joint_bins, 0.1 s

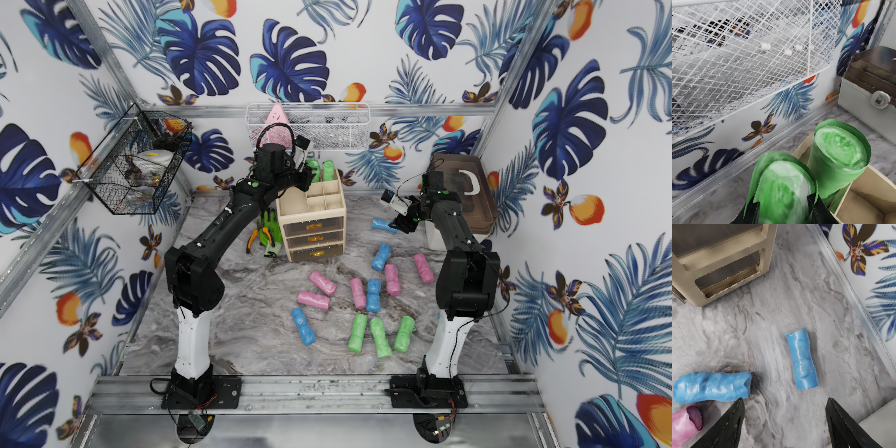R joints -3 112 99 -48 -27 -63, 487 -257 161, 45 43 -78, 85 -46 24, 61. L joints -24 123 123 -21 12 5, 562 12 311, 74 -57 -36, -61 -79 -1, 25. Camera -116 -58 886, 62 0 -78, 0 -100 0

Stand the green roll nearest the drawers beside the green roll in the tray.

129 138 142 118 137 124 168 128 128 127 128 128 128 0
